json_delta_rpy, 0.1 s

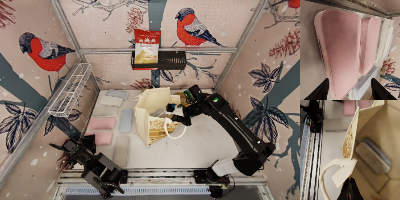R 219 -59 300, 4 64 -77, 100 -3 2, 4. L 204 446 70, 71 4 -70, 70 0 72, 66. Camera -124 58 887, 64 1 -77, 0 -100 -1

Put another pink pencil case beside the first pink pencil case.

{"right": {"grip": 0.00}, "left": {"position": {"x": -1.3, "y": -1.1, "z": 18.9}}}
